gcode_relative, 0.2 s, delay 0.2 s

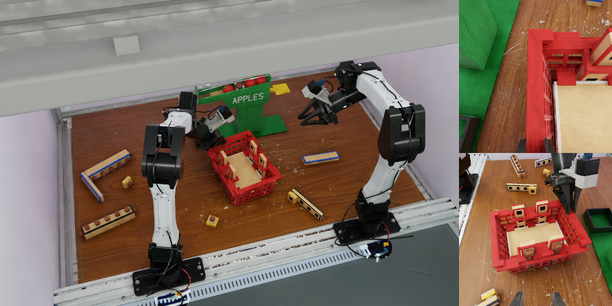R 272 -173 252, 8 86 -50, 100 -9 0, 24. L 380 53 113, 14 -72 -68, -98 -18 -1, 13. Camera -598 311 1164, 65 -19 -74, -27 -96 1

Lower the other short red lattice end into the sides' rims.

T1 G91 G1 X0.0 Y0.0 Z0.0 A0.0 B0.0 C0.0 S25.0
T2 G91 G1 X0.0 Y0.4 Z0.4 A0.0 B0.0 C0.0 S0.0
